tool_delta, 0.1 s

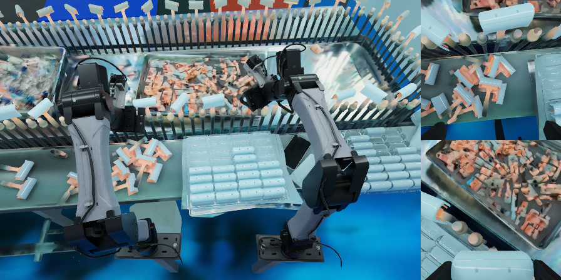R 136 634 573, -46 71 53, 77 2 64, 77. L -239 592 424, 2 89 46, 100 -2 -2, 92. Camera 907, 0 85 53, 100 0 0

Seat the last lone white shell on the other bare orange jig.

R498500503497499500494 L500500500
